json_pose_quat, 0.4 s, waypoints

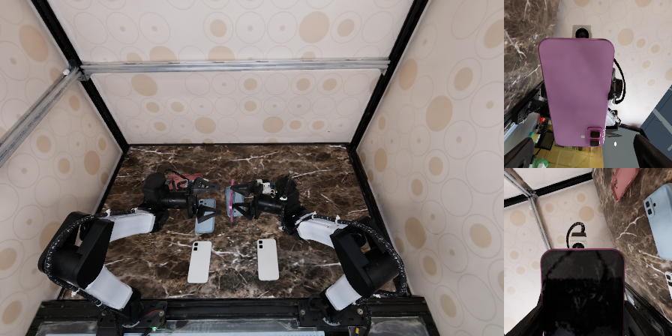R 310 -8 202, 33 93 -15, -32 -3 -95, 71. L 284 51 220, -1 -100 -2, 32 -3 95, 94. Camera -133 -62 885, 64 0 -77, -1 -100 0
{"right": {"position": [0.310, -0.008, 0.202], "rotation": [0.653, -0.719, 0.237, -0.013], "gripper": 0.071}, "left": {"position": [0.284, 0.051, 0.220], "rotation": [0.689, 0.707, 0.113, -0.116], "gripper": 0.094}}

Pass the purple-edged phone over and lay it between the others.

{"right": {"position": [0.309, -0.006, 0.222], "rotation": [0.669, -0.711, 0.216, -0.025], "gripper": 0.060}, "left": {"position": [0.282, 0.052, 0.228], "rotation": [0.693, 0.707, 0.091, -0.106], "gripper": 0.095}}
